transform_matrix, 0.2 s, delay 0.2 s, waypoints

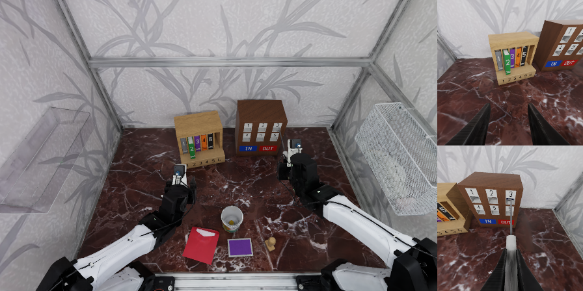R 379 -198 212, 91 -1 -42, 1 -100 5, 16. L 318 178 172, 94 -8 -35, -8 -100 0, 57. Camera -119 59 889, 64 0 -77, -1 -100 0
right matrix: 0.418 0.014 0.908 0.379 0.051 -0.999 -0.009 -0.198 0.907 0.050 -0.418 0.212; gripper: 0.016
left matrix: 0.344 -0.082 0.936 0.318 -0.032 -0.997 -0.075 0.178 0.939 -0.004 -0.345 0.172; gripper: 0.057

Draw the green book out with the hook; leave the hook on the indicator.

right matrix: 0.453 0.007 0.891 0.370 0.047 -0.999 -0.016 -0.202 0.890 0.049 -0.453 0.201; gripper: 0.000
left matrix: 0.346 -0.083 0.934 0.317 -0.028 -0.997 -0.079 0.178 0.938 0.001 -0.348 0.171
